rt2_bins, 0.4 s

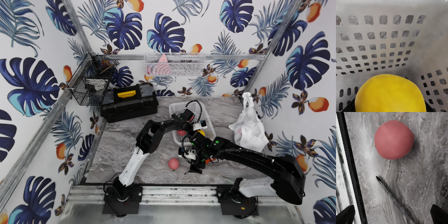R 141 -65 103, 1 37 -93, 98 -18 -6, 94. L 353 -150 35, -12 -76 -63, -99 6 13, 62. Camera -142 59 878, 64 1 -77, 1 -100 0

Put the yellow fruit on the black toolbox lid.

0 128 128 128 128 128 128 0 139 146 148 150 135 156 97
